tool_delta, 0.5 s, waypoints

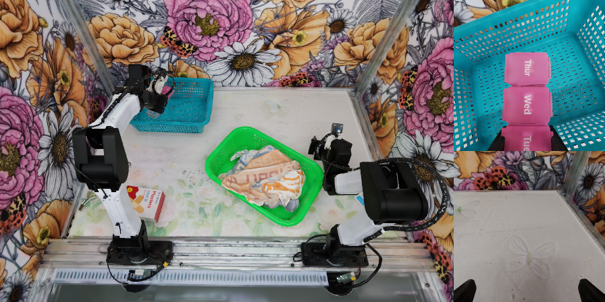R 372 789 563, 22 33 92, 98 -7 -20, 92. L -250 722 694, 13 75 64, 93 13 -34, 33. Camera 888, 0 84 55, 100 0 0

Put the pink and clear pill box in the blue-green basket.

R500500500 L552483557468513553495
